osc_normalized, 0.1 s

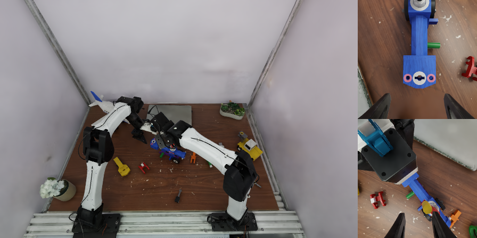R 326 8 191, 46 23 -86, 47 -88 1, 37. L 397 103 104, -21 -45 -87, -91 42 -1, 75. Camera -120 -53 896, 63 -1 -78, -1 -100 1

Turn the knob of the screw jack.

[0.016, -0.008, -0.004, 0.000, 0.005, 0.006, 0.24, 0.000, 0.000, 0.000, 0.000, 0.000, 0.000, -0.59]
